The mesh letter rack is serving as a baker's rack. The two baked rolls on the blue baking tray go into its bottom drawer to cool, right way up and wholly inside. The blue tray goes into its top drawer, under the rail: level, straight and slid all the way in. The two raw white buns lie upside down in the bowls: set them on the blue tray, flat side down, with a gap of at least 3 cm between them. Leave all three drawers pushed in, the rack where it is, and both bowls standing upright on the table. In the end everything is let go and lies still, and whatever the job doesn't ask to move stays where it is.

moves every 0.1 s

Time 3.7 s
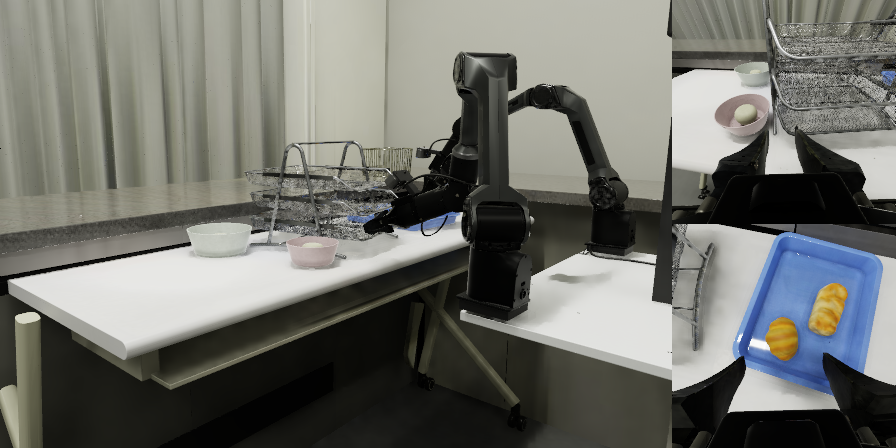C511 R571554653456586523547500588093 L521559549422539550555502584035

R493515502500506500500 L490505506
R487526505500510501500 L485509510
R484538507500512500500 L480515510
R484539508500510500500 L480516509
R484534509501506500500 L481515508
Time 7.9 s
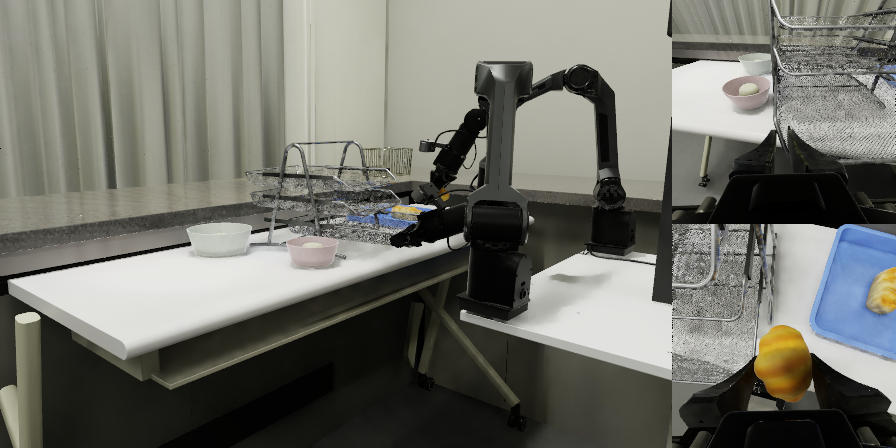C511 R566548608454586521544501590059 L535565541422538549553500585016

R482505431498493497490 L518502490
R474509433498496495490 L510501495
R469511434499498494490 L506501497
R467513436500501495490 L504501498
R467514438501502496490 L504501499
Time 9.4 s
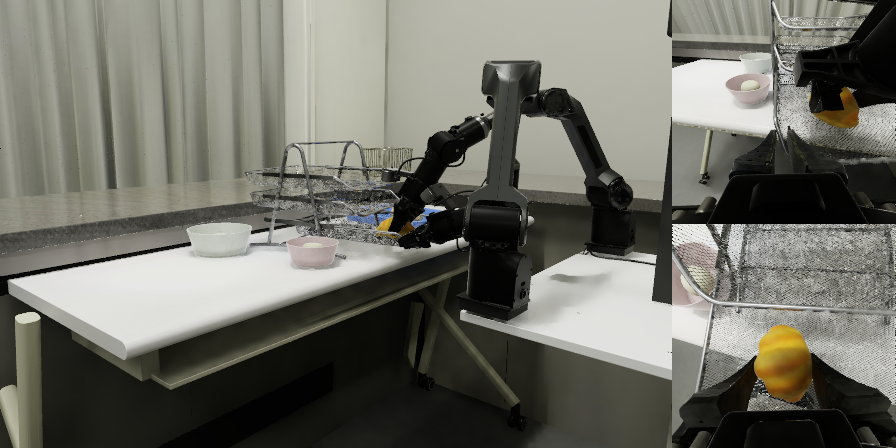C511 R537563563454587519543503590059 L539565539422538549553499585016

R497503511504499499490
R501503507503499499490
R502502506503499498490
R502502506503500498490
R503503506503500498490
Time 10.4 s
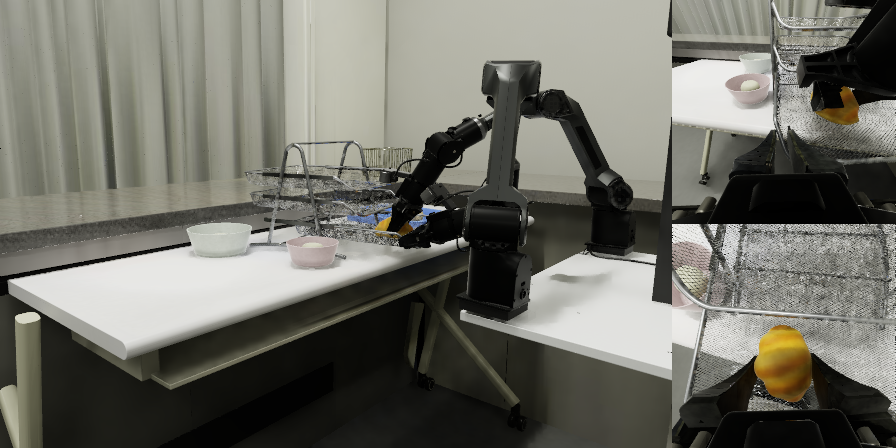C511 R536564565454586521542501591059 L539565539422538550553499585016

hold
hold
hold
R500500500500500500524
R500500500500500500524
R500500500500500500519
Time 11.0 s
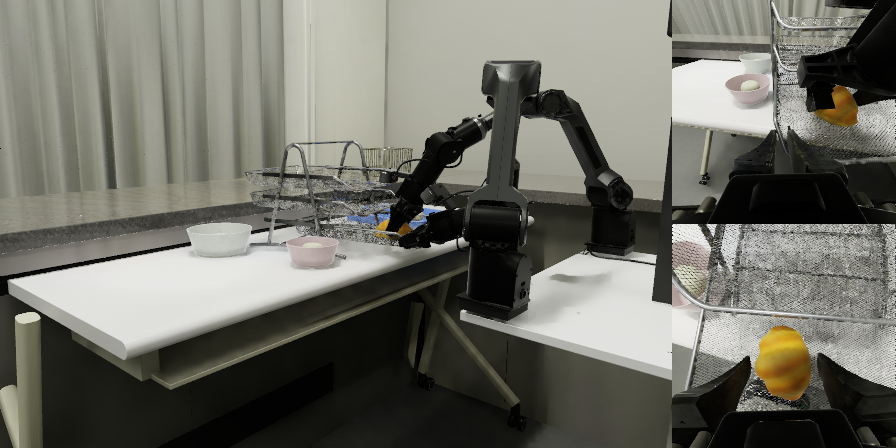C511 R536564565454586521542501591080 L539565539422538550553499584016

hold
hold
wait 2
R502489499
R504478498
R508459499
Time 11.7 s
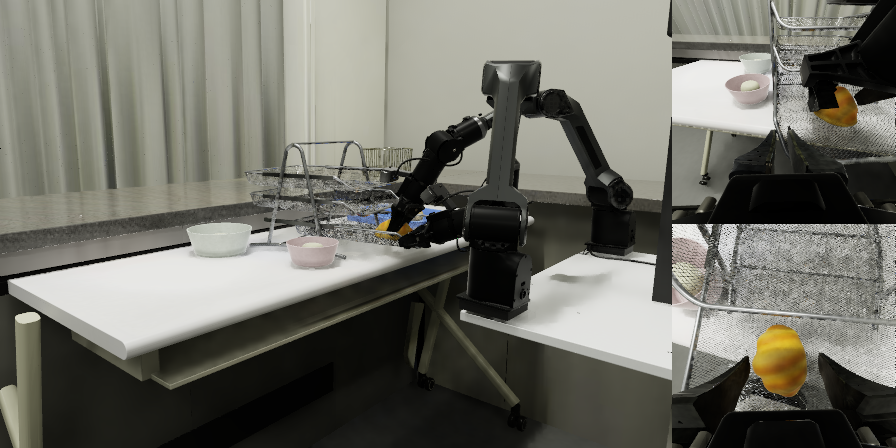C511 R537562566456587522542498591082 L539565539422538550554500584017

R510443498
R519451516498505501500
R527467534498509500500
R535486553499514499500
R540499564499516498500
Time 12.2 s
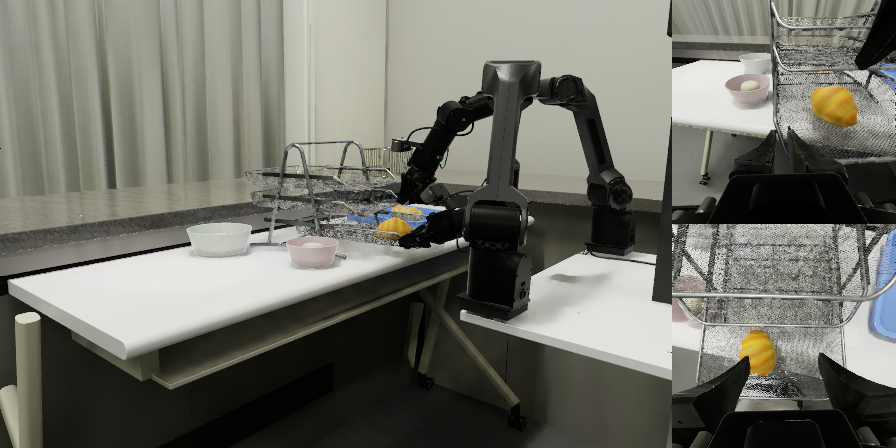C511 R547547578458587526551499586082 L539565539422538550554500584017

R541503568499518499500
R538502568499518501500
R533501568499518502500
R529502569499518502500
R523504570499516501500
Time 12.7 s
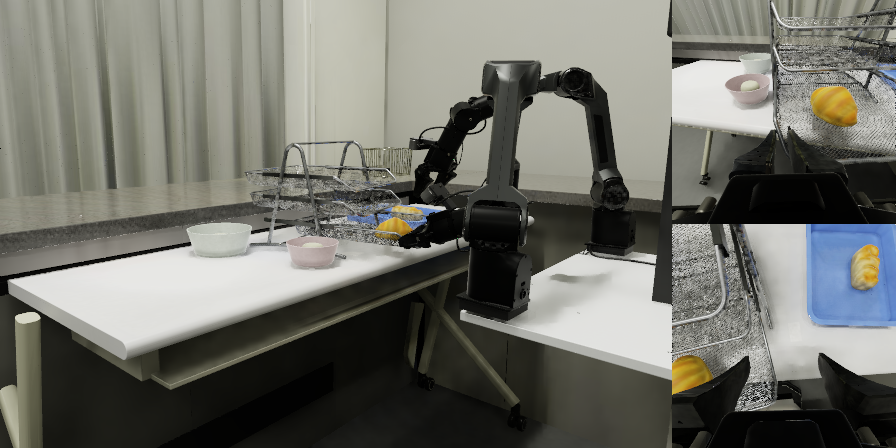C511 R562546605467587535570498571082 L539565539422538550554500584017

R519506570499514500500
R514509571498510499500
R508511573498508499500
R502512575498504499500
R497512576
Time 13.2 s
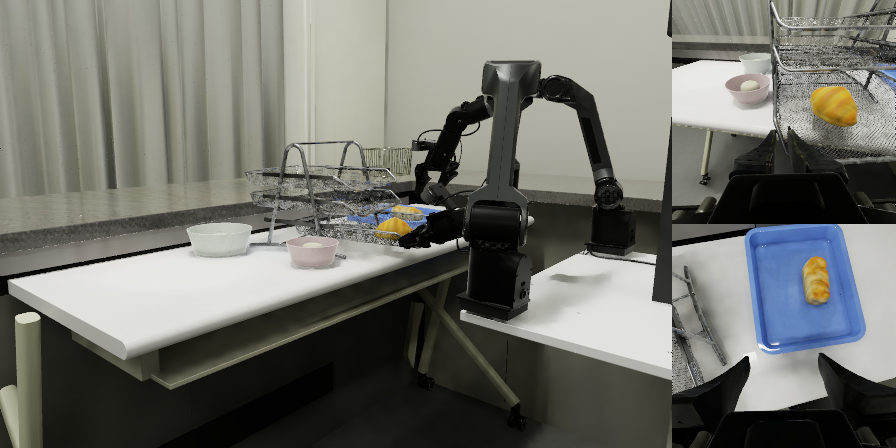C511 R569548641475588540581497558082 L539565539422538550554500584017

R495511576
R495511575499498502500
R495509572500497503500
R495506569501495505500
R494502551502496505500
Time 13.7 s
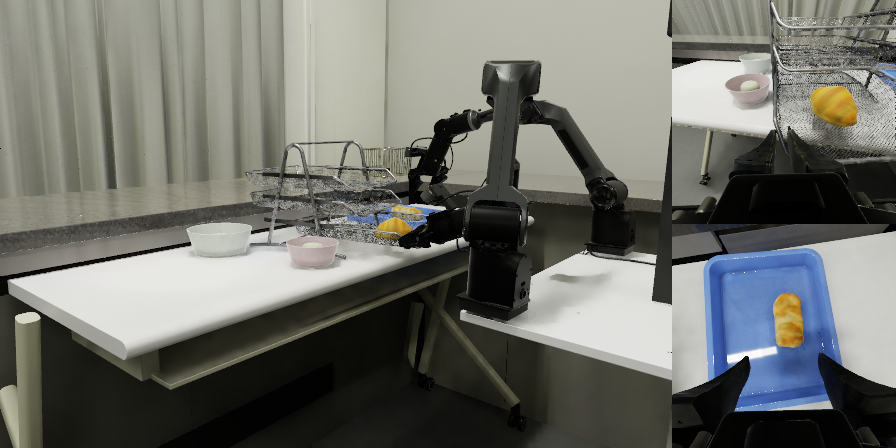C511 R569554670474588539580497560082 L539565539422538550554500584017

R494499535502496506500
R492495516501498505500
R491492505500499505500
R492490500500499505500
R492490499500500505500
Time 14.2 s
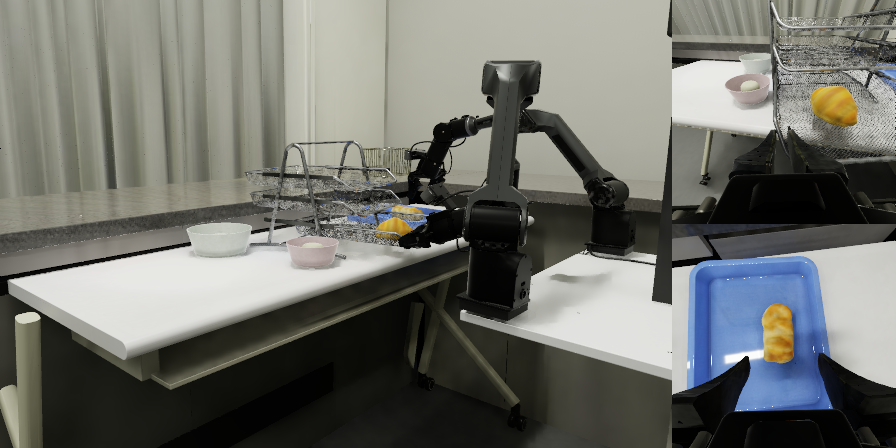C511 R570557679472588539578497563082 L539565539422538550554500584017

R493490499500500505500
R493490500500501505500
R494491500501500504500
R496492501501500503500
R497493501
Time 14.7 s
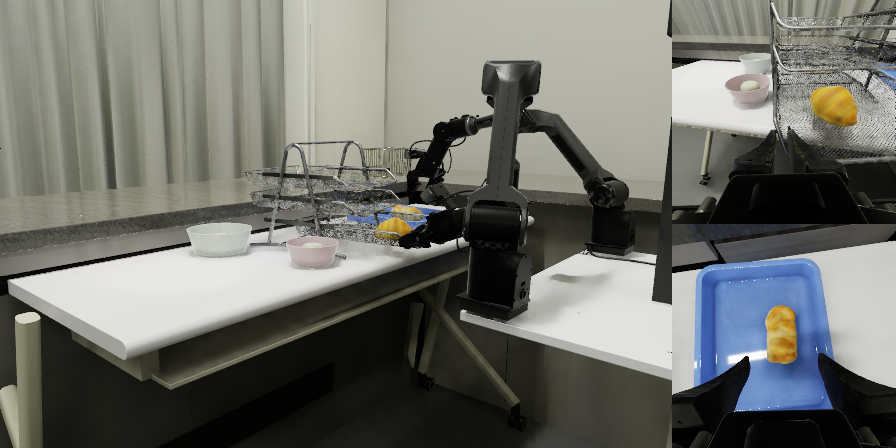C511 R568556678470588538578500563082 L539565539422538550554500584017

R498494501
R498495501
R499496501
R500498501
hold
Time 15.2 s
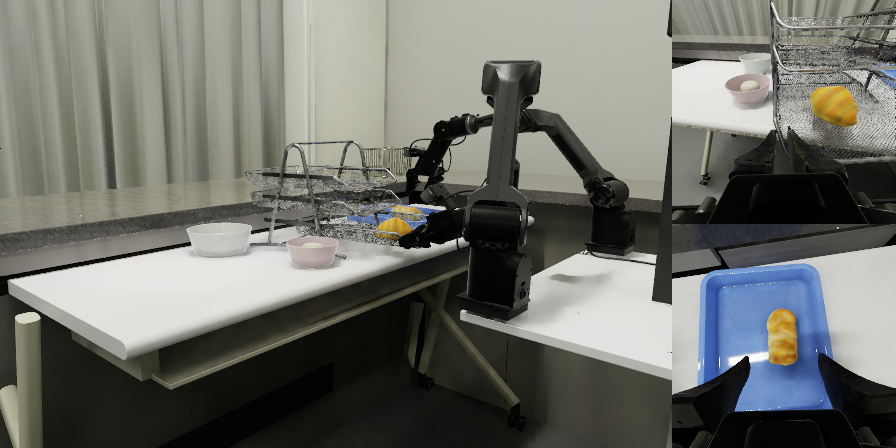C511 R568554679469587539578500563082 L539565539422538550554500584017

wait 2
R497507503
R495514506500499500500
R491526511500497500500
R488538514499496500500
R489540514499497499500
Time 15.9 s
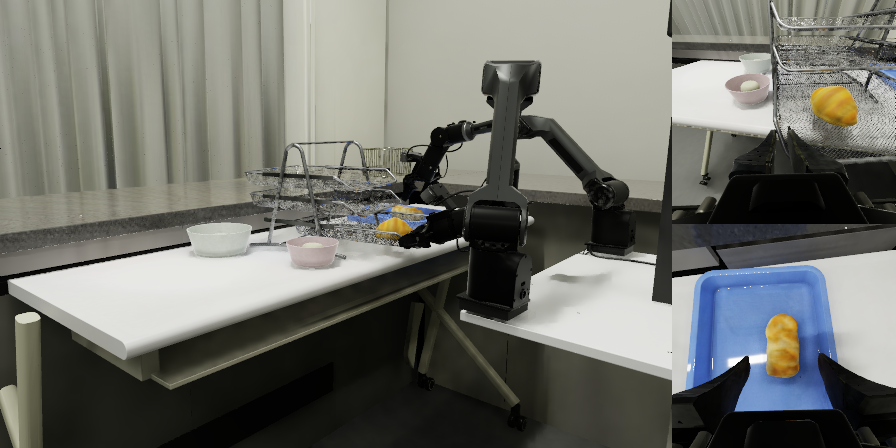C511 R565561683467586539576500565082 L539565539422538550554500584017

R489537513
R490530511
R491526510
R494520506
R496516503
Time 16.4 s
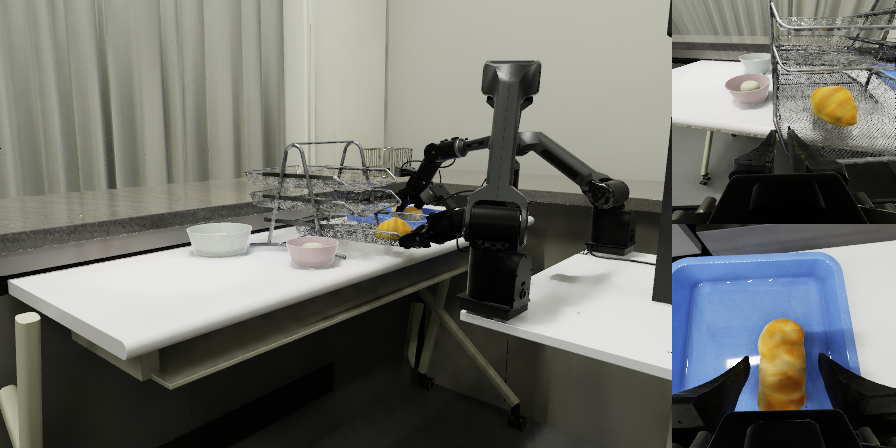C511 R561571687466586539575500566082 L539565539422538550554500584017

R499510500
R500506498
R501504497
R501504497
R501504497
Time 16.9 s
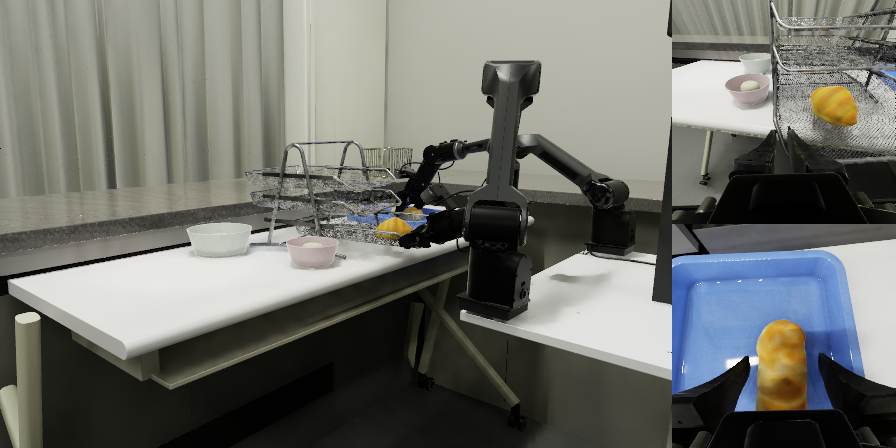C511 R560572688466586539575500566082 L539565539422538550554500584017

R501504497
R501504497
R501503498
R500502499
R500502499
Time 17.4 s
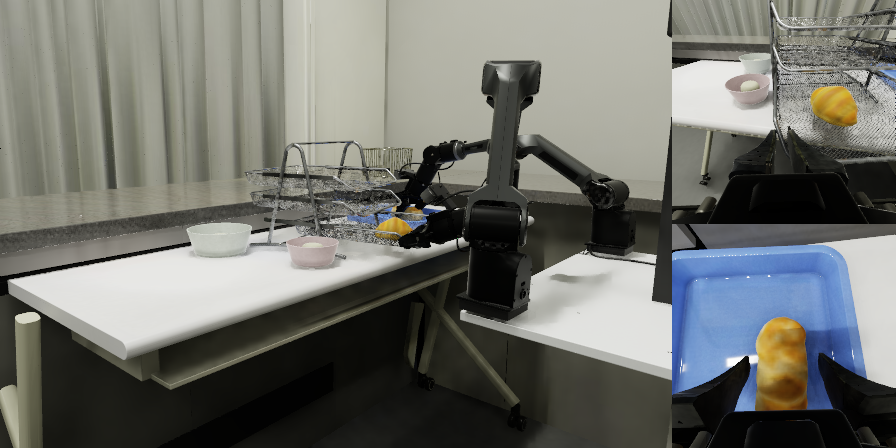C511 R561573687467586538575500566082 L539565539422538550554500584017

hold
hold
hold
hold
R500499500500500500460
R500500500500500500460
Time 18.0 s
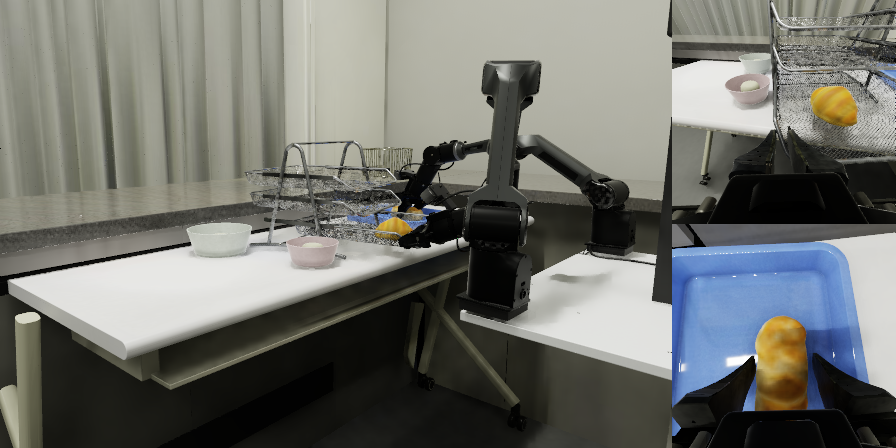C511 R561573687467587538575500566058 L539565539422538550554500584017

R500500500500500500460
R499499500500500500460
R499499500500500500460
R500500500500500500460
R501489499
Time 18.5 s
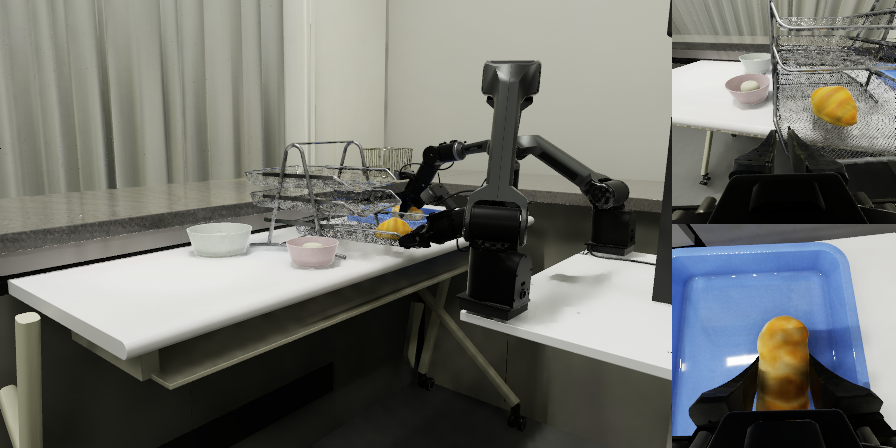C511 R561573687467587537575500566050 L539565539422538550554500584017

R501478499
R502463494
R503450490500500500490
R504455475498500498490
R505466463497500496490
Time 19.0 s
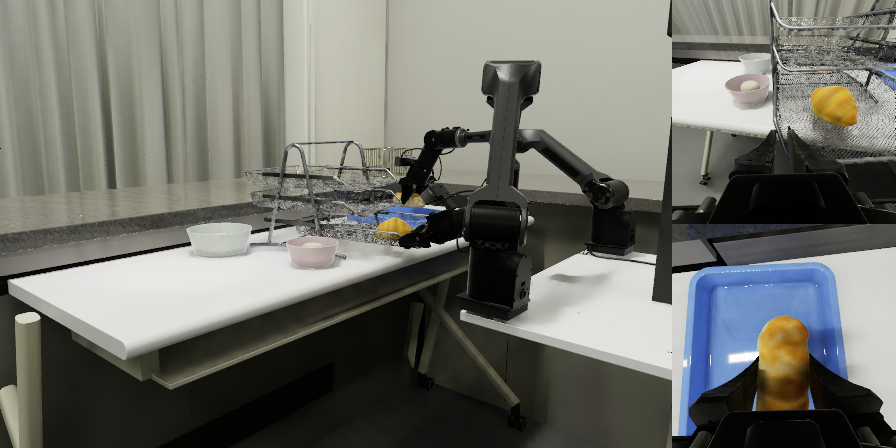C511 R562560683468588535575501566050 L539565539422538550554500584017

R508480448496499495490
R508492437496498494490
R508495431498496496490
R507494429500495497490
R507493428501494499490
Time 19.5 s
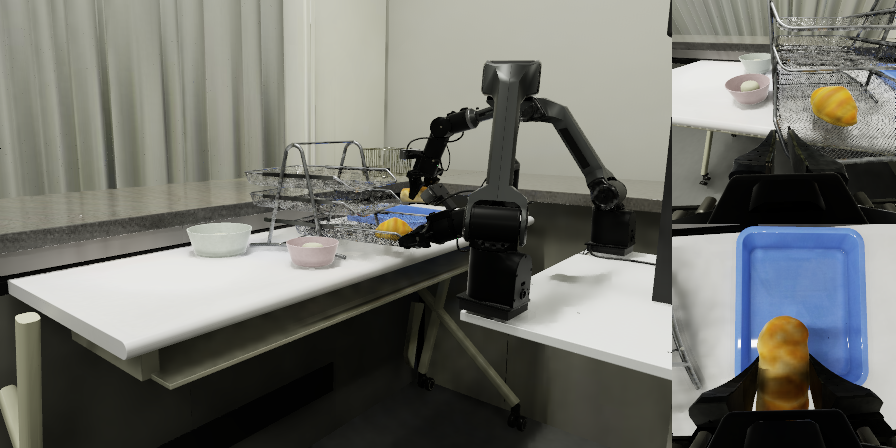C511 R564555657473592530572499569050 L539565539422538550554500584017

R508494429502493500490
R509497429503492501490
R509499429503490502490
R508501428502488503490
R507501428502487504490
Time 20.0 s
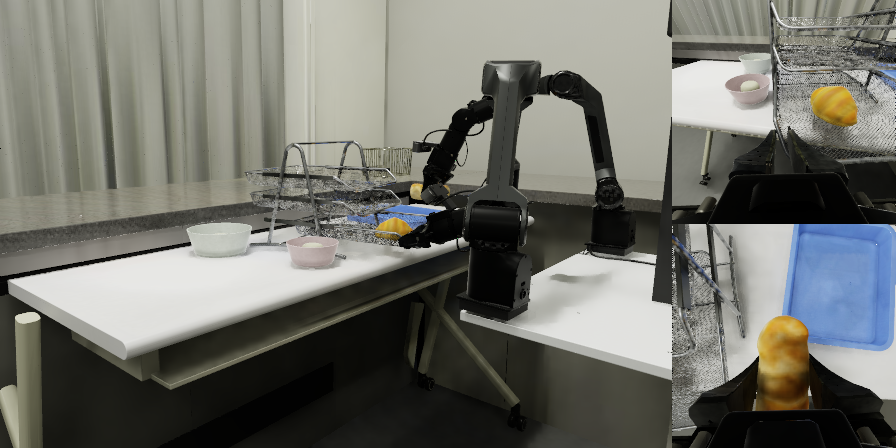C511 R568548622464589528561500579050 L539565539422538550554500584017

R500504429502488504490
R494507431501489503490
R482512434500493501490
R473516436499496499490
R470522445
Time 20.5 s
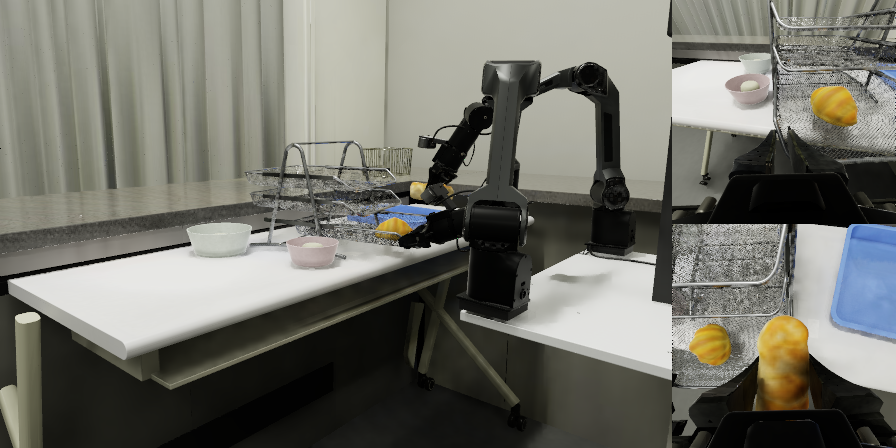C511 R563545595454586524551503586050 L539565539422538550554500584017

R471529455501501497490
R480540474502501496490
R487548489502501496490
R489546502502500496490
R489542506502500496490
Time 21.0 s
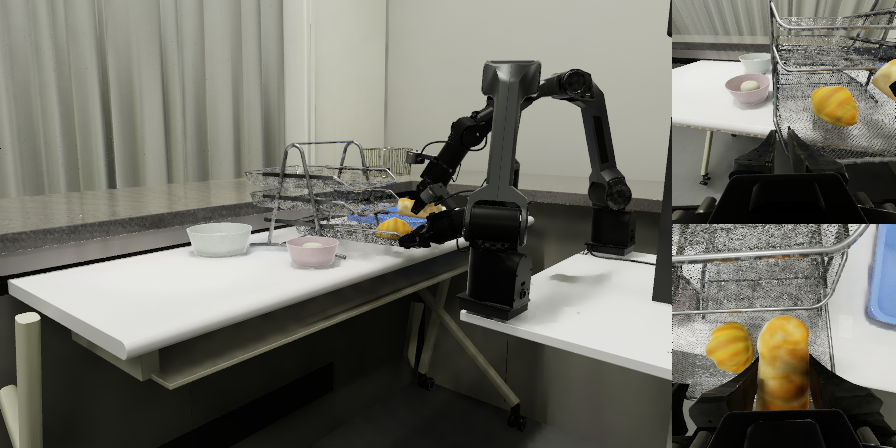C511 R553556583454586524552504586050 L539565539422538550554500584017

R490535509503499496490
R488527512503499496490
R489519512502499497490
R492515510502499497490
R497515507502499497490
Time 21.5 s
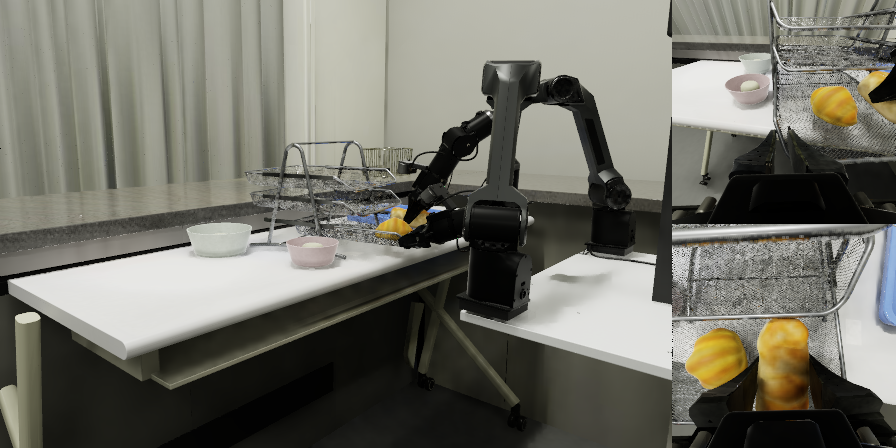C511 R549561585455586524552503586050 L539565539422538550554500584017

R499514505502499497490
R500514505502499497490
R500513505502499497490
R500513505502499497490
R500513505502499497490
R501511504502499497490
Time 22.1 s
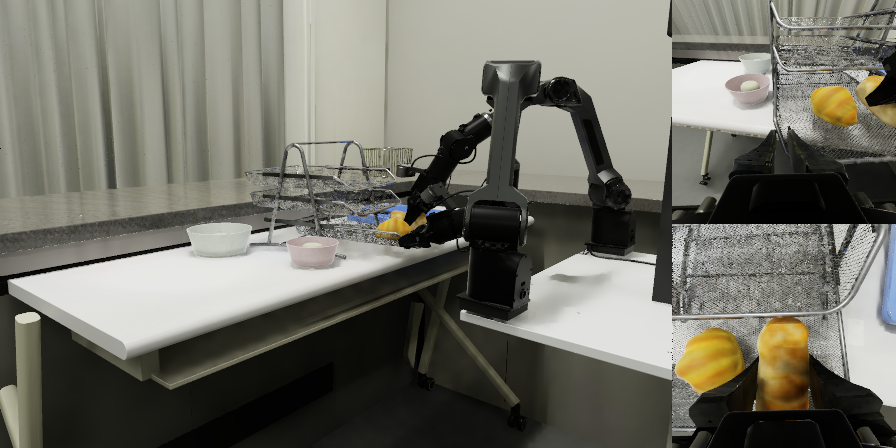C511 R549563586456586525552502586050 L539565539422538550554500584017

R500506503
R500502501
hold
hold
hold
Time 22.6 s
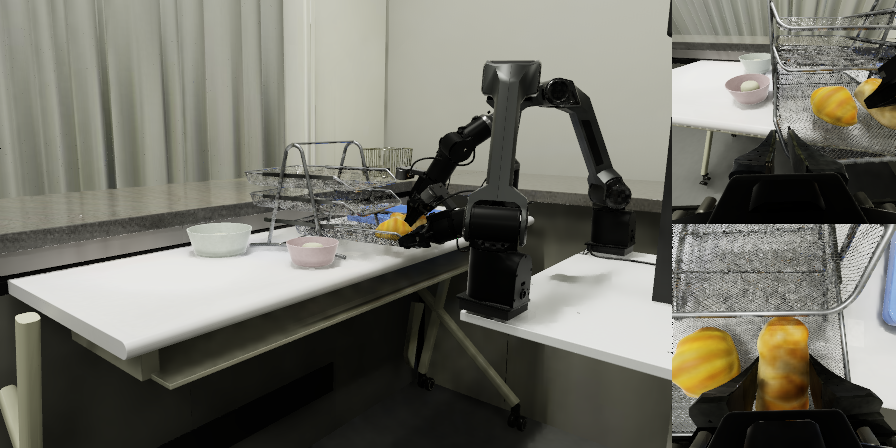C511 R549564586457587525551501586050 L539565539422538550554500584017

R501500500500500500520
R501500500500500500520
R501500500500500500515
hold
hold
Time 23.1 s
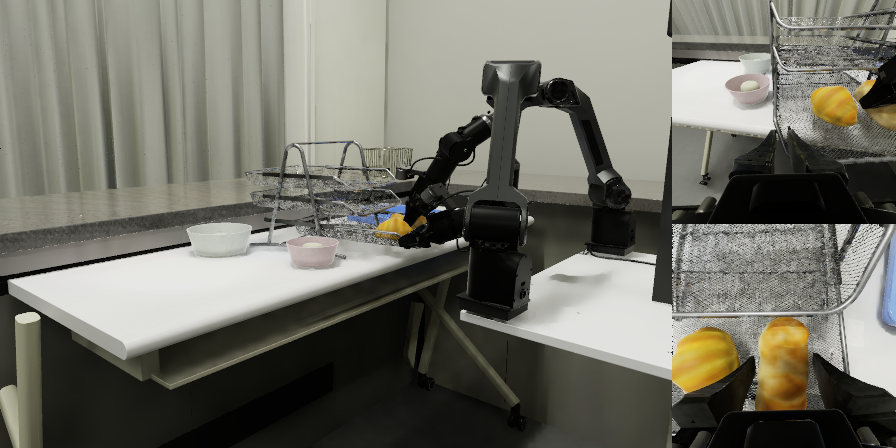C511 R549564586457587525551500586068 L539565539422538550554500584017

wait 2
R502490499
R504479498
R508463498
R511450498
R517456508502494499500
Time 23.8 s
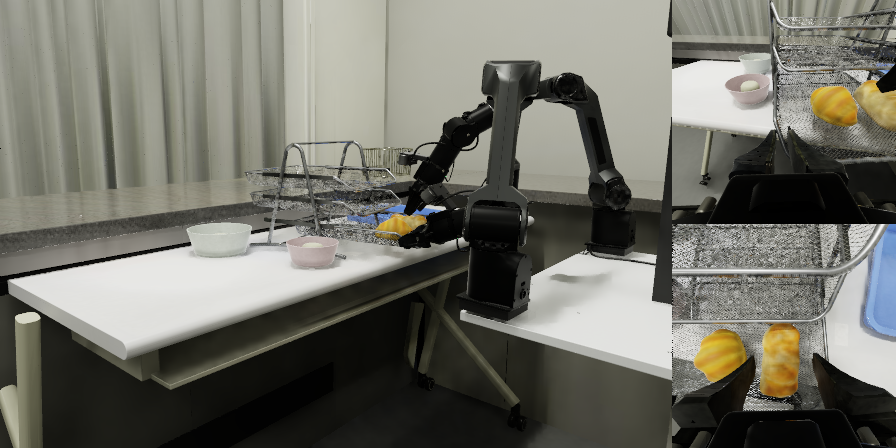C511 R551553587456586526550500587068 L539565539422538550554500584017

R523467517503488498500
R529484530507482498500
R534497538509480498500
R531503541512479500500 L494500504
R527503542514480502500 L488499507
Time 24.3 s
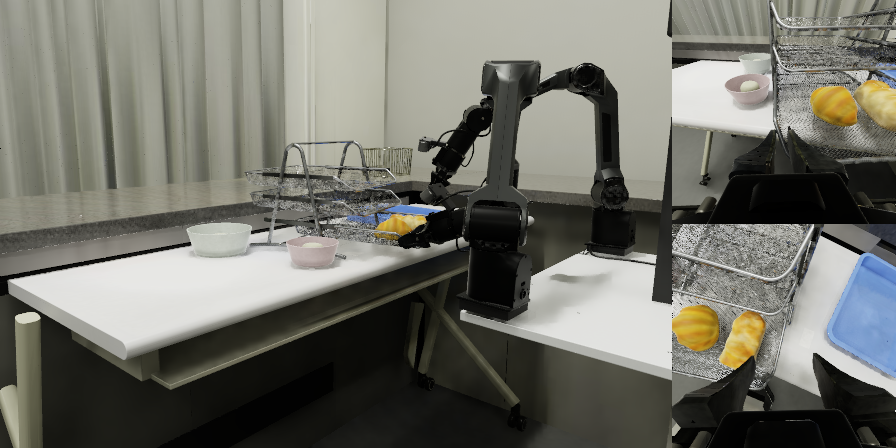C511 R564546601452584524526488596068 L538565539422538550554500584017

R524505543517481502500 L479499513
R523506544520482501500 L472499518
R522508543523483500500 L467498521
R522510543525483498500 L466498522
R520513541526482496500 L466498521
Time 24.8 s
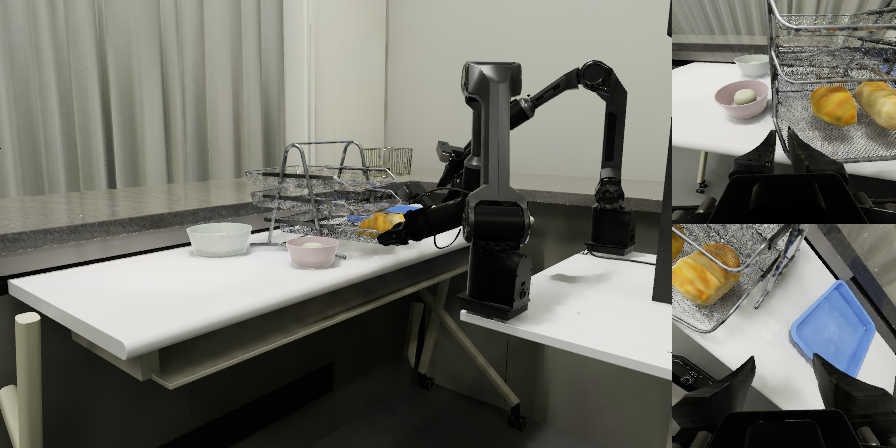C511 R576549619447577534499459591068 L527565546423539550554500584017

R518514540527481495500 L466498521
R517517542528480493500 L467498520
R517520545528479492500 L469498519
R517523547526479491500 L473498516
R518526547524479490500 L477498514
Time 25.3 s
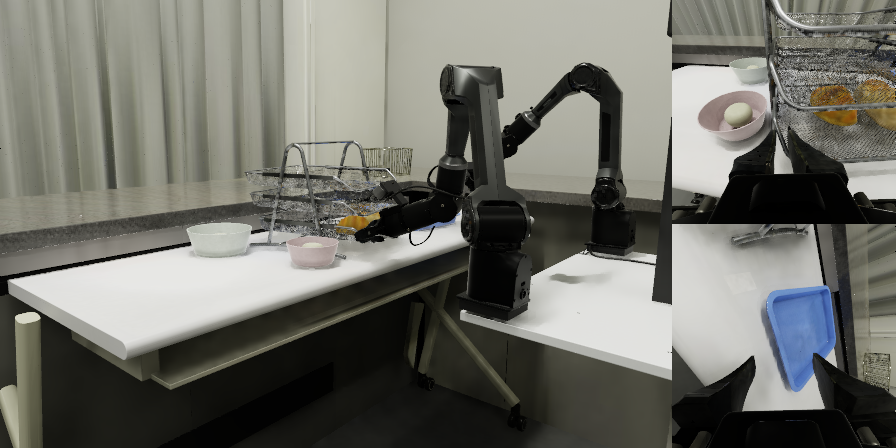C511 R586555638444568547468430563068 L515565553422539550554500584017

R512521535517484493500 L481498512500499500500
R508517524512487496500 L484498510
R502511512505494499500 L489498507
R499508505501497501500 L492498506
R498507500 L494499504
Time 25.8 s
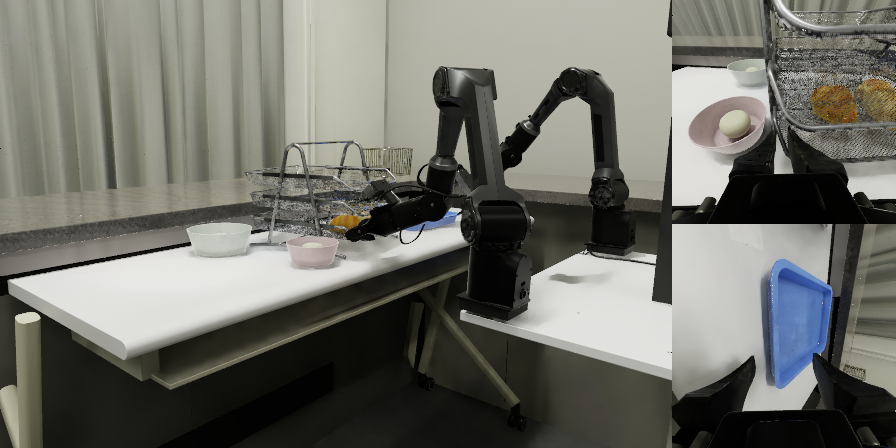C511 R589559646442565548454424547068 L511565555422539549554501584017

R497506500 L496499503
R498506500498501502500 L497498503
R498507500497502502500 L497499503
R498505500498502502500 L497499502
R499503500 L498499502
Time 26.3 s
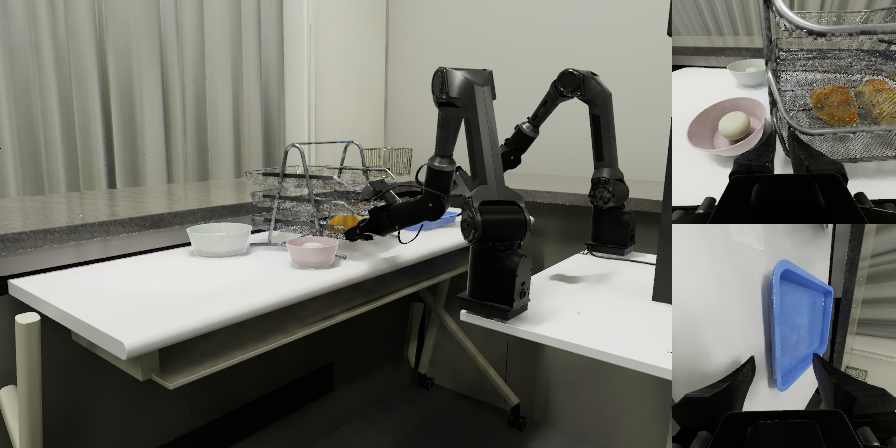C511 R589560646441565548455424547068 L510565556422539549554501584017

L499499501
hold
hold
hold
R497503501500499500465 L500499501501500500520
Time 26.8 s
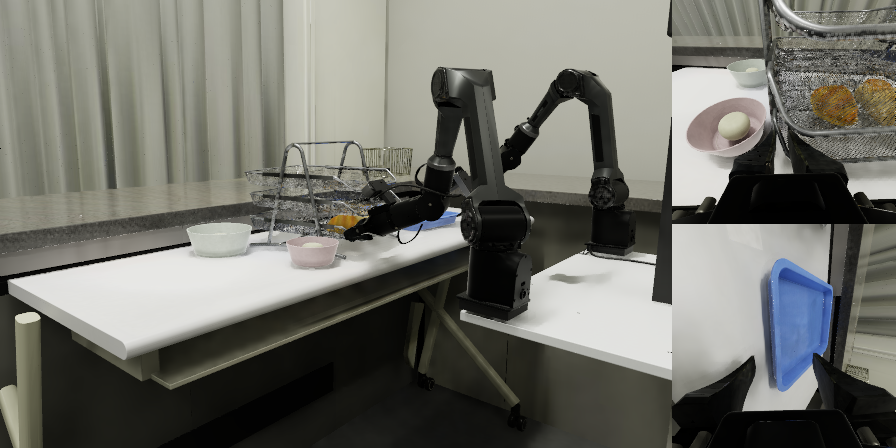C511 R589560646441565548456424548068 L509565556422539549554501584017

R494506503500499500464 L500499501501500500520
R489510507500499500479 L499497500503499500512
R485511511 L496493498505496500500
R483509512 L503490494505496500500
R483507512 L510488490504497500500
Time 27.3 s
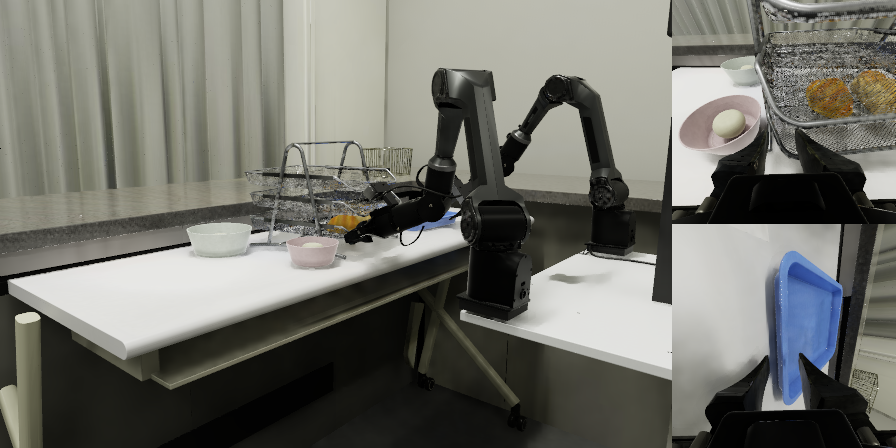C511 R585567649442567546455426549033 L512566556424541551557503582036

R485506511 L519482481503497500500
R485505511502500502500 L524477474502497500500
R486504510503500502500 L512474466500498497500
R487502510503500502500 L498474459497499494500
R489499509503500502500 L480476454495500492500
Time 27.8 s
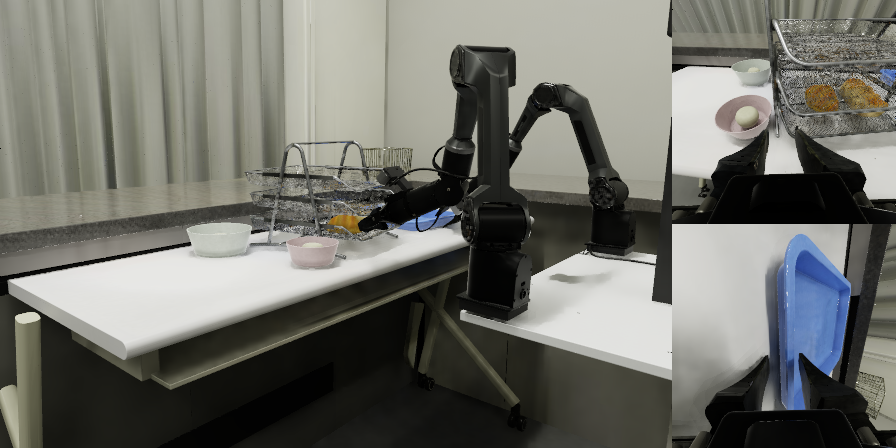C511 R582573651442567547454426549033 L518557546426544551557500582036

R490496507 L469479450493500491500
R492493505 L467481452493501492500
R494493504 L470483456493503494500
R495493503 L479489468493504496500
R495493502 L487495477494504498500
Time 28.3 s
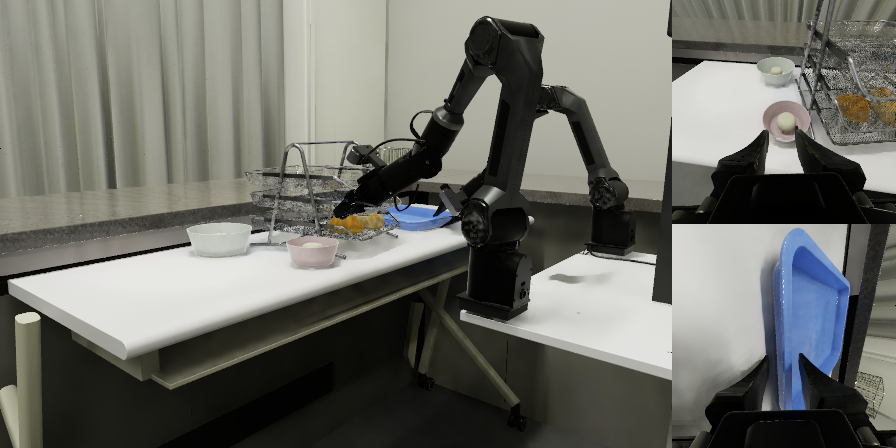C511 R581574652442566547455425549033 L505547529430553548557500582036

R496493502 L495501488496503498500
R496493502 L499504494497502498500
R496494502 L500505496
R497495502 L500505497
R498496501 L500504498
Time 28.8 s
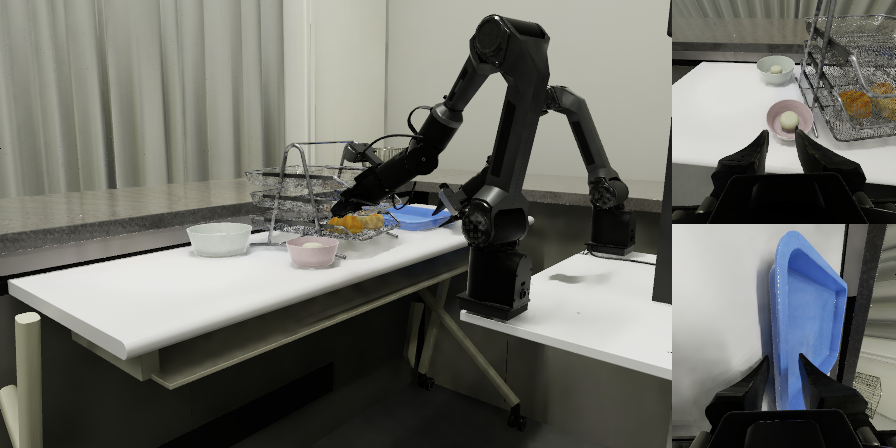C511 R580573653441565548456424548033 L504547527432555549559501581036

R500497501 L500504498
R500498500 L500504498
L500503499
L500502499
L501502499
L500502499
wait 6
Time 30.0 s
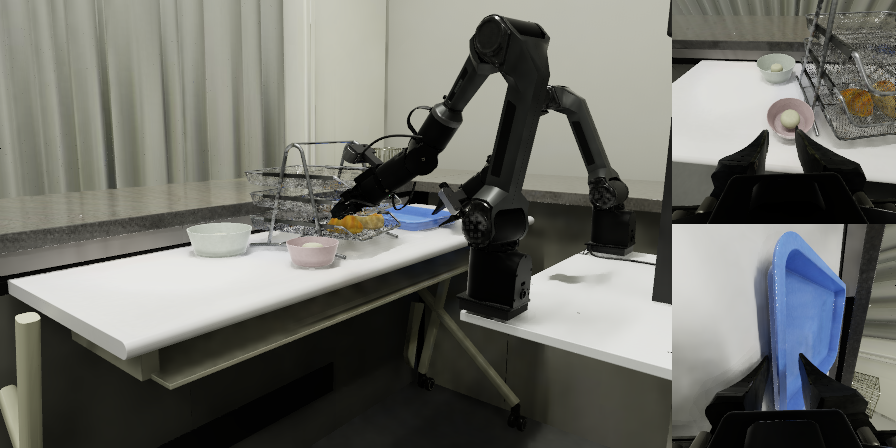C511 R579572653441565548456424548033 L504547527432556548559502581036

hold
R500500500499500500467 L500501500500499500523
R500500500499500500467 L500500500500499500523
R500500500499500500482 L500500500500500500512
R500500501500500500490 L500500500
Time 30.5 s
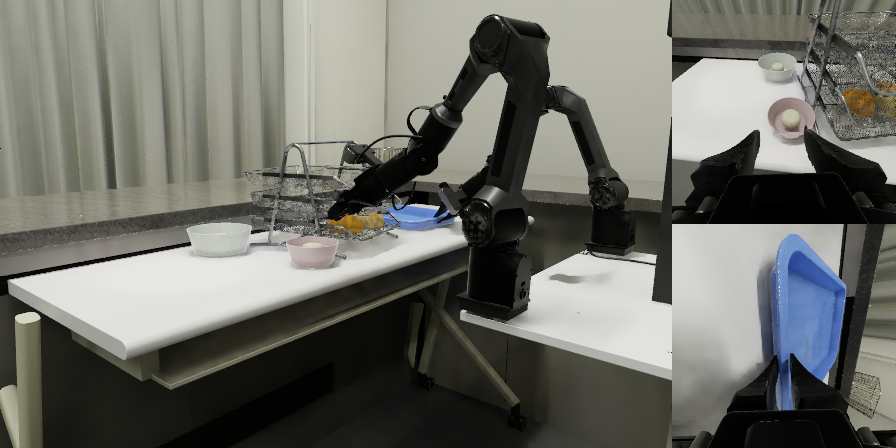C511 R579572653441565548456424548010 L504548526432556548558501581059

R500500501500500500490
R500500501500500500490
hold
R500496499 L488500508500499499500
R500491498 L475501515501499497500
R500483495 L455500528502499494500
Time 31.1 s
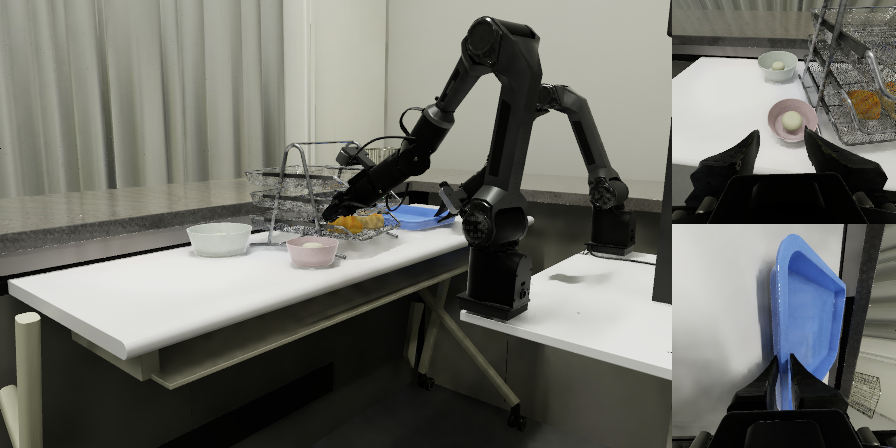C511 R580571653441566548455425549010 L499549529433558547557500582059

R500476493501500502490 L442500537503500492500
R499472489 L435499541503501492500
R498469487502499503490 L433498541502502493500
R497468483503498503490 L433496541502504495500
R497469481502498503490 L433493541501504497500
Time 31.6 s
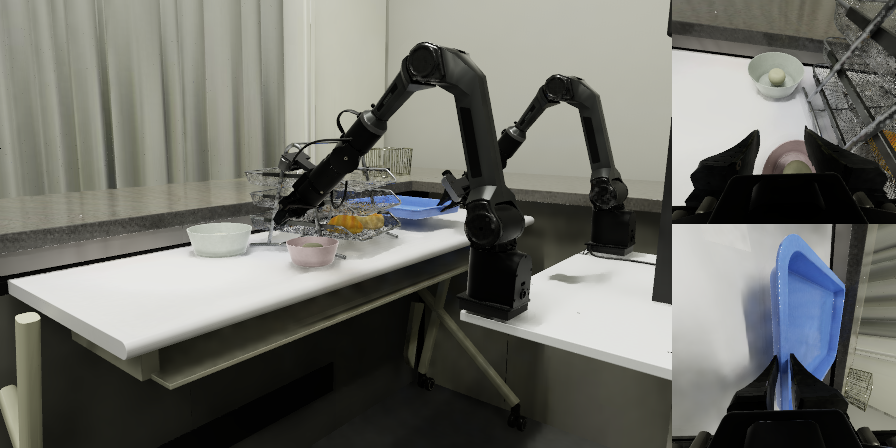C511 R581563649442565548456425549010 L475553545441565548558493581059

R498471480502498502490 L435490540501505500500
R498473480 L437487539500504501500
R498479484 L440483537500503504500
R498485488 L443478534501502506500
R498491494 L448473530502501508500
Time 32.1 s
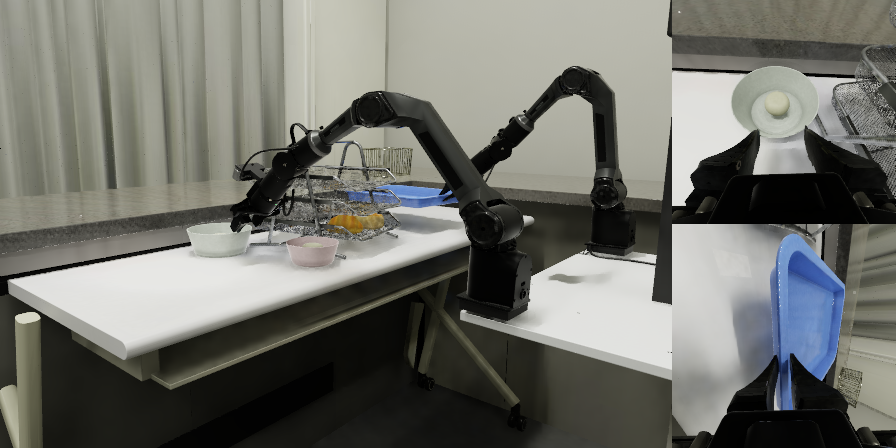C511 R581554642441565548457424549010 L446562563445568548564498576059

R498495497 L452469528503500509500
R497496498 L465464520504499508500
R496496498 L476461513505499508500
R496496499502498502490 L487457507506499506500
R496496499502498501490 L492453505507499506500
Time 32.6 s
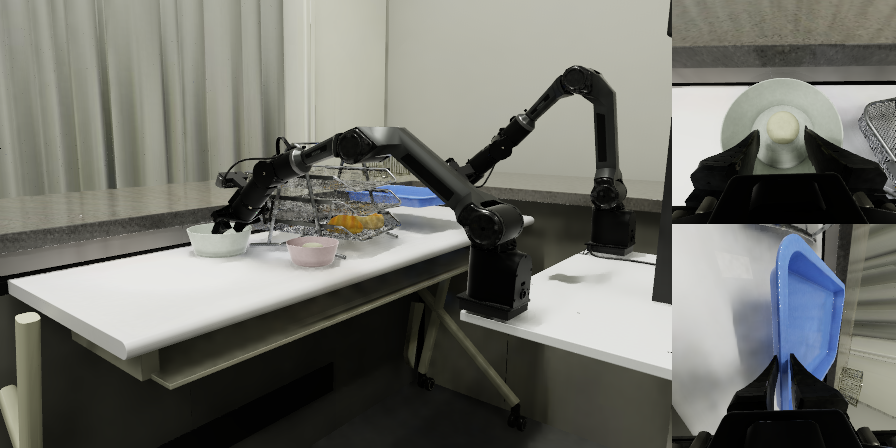C511 R581554641441565548457424549010 L436566569443567547565502576059

R496496499502498502490 L494452503507499505500
R496496500 L495451503507499505500
R497497500 L495451503507499505500
R498498500 L495452503507499505500
L496455502506499505500
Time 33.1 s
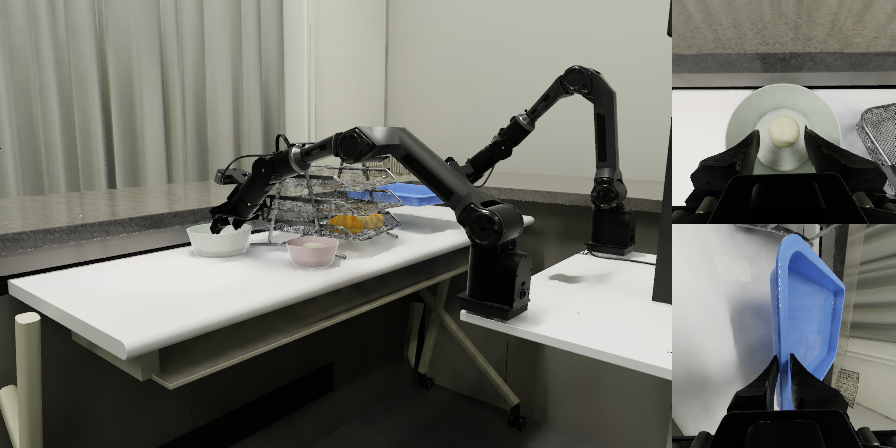C511 R580553641439563548457423547010 L435564569442566548565502576059

L497462502505499504500
L499476502504499503500
L500491501
hold
L501504500
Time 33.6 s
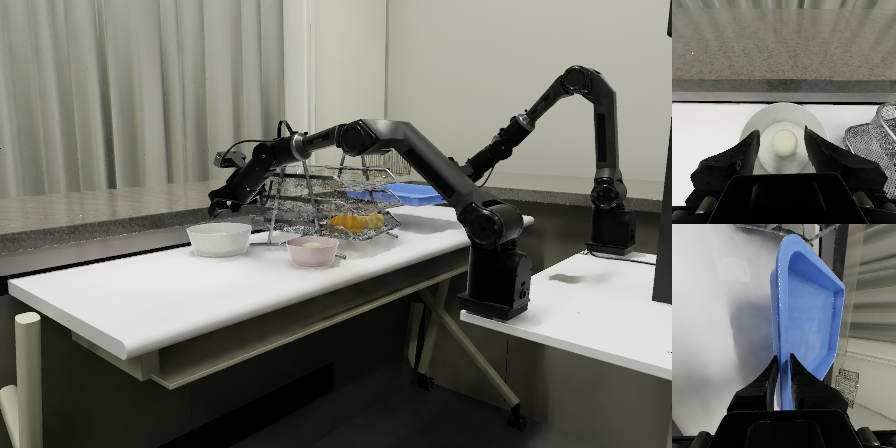C511 R580553641439563548457423547010 L434554570439561550564501577059

L500503500
L500502501
hold
hold
hold
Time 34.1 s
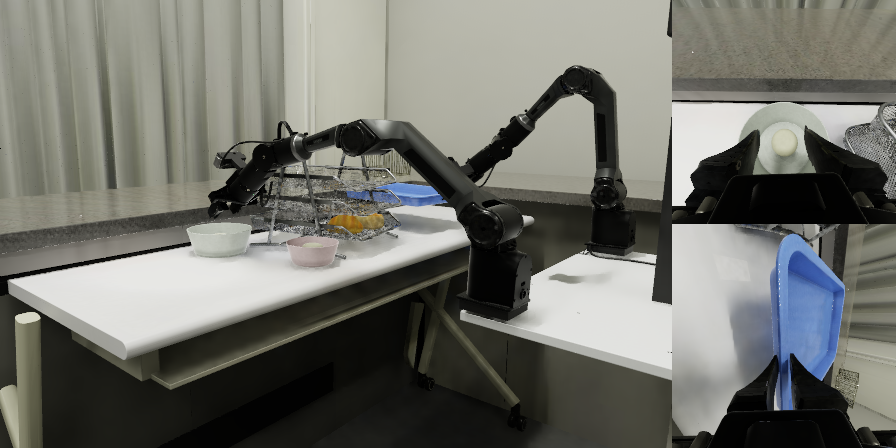C511 R580553641439563548457423547010 L434554570439561550564501577059

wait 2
R507492492500500498490 L498504502
R513485484501500497490 L496506504
R523473471501500496490 L492510507501500501500
R531467461501499494490 L490514509501500502500
R536464455500498495490 L488516510
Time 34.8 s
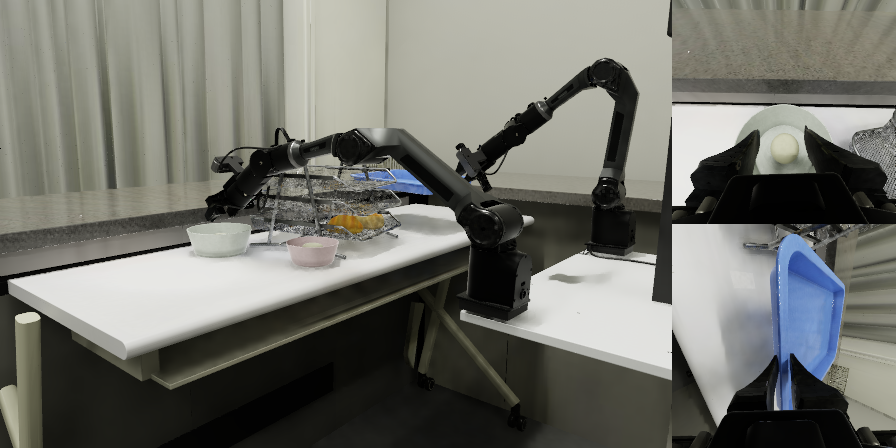C511 R587541631440562550456422544010 L431557572438559551563500577059

R538464454500497495490 L487515511501501502500
R535466454499496497490 L489514510
R532468456499495498490 L490514508499501502500
R525475457498494498490 L494514505
R520482457498493498490 L497513503
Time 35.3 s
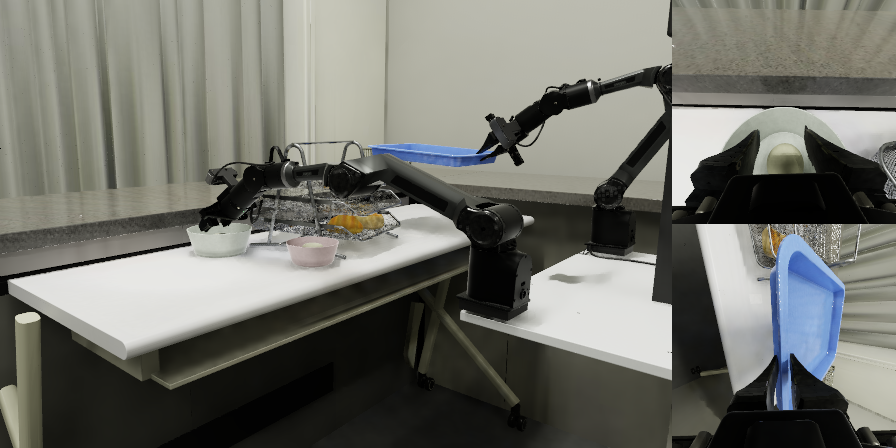C511 R600522612434559546456420540010 L427564576437557552564500577059

R514492460497493497490 L499513500498500499500
R509497464497494496490 L500511499
R501501470498496496490 L501510499498500499500
R494502473500498496490 L501510499498500499500
R484504472501499496490 L501509499
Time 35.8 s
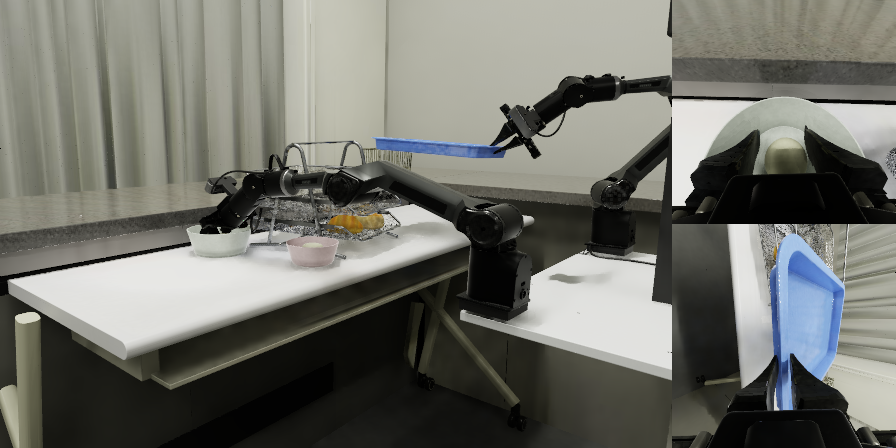C511 R602517594428559537454420539010 L427569576438559551563500577059

R477505469501499496490 L501507499498500500500
R469506462502499495490 L500505499
R464508456504498494490 L500503500498501500500
R461508452505499494490 L500503500
R459507452507499495490 L501503500
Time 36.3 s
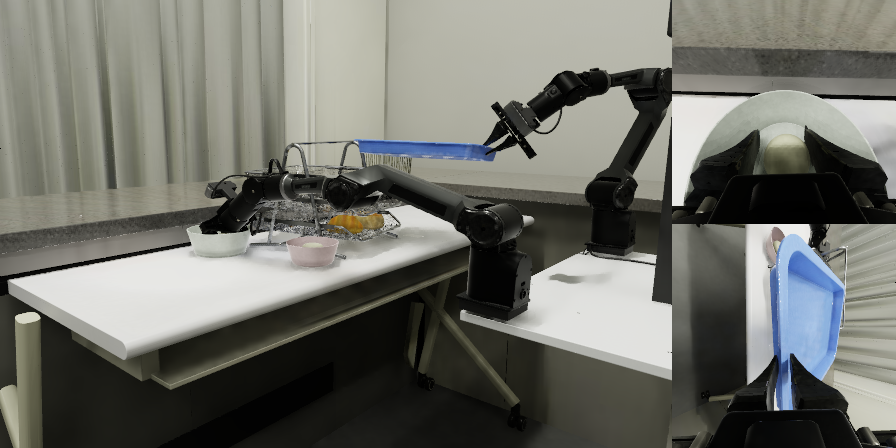C511 R590517572426562526450423540010 L427572575438560550563500577059

R460507459508500495490
R460507465509501496490
R462507476510502496490 L500497500
R464508484510503496490 L500498500
R472507495511504496490 L501499499
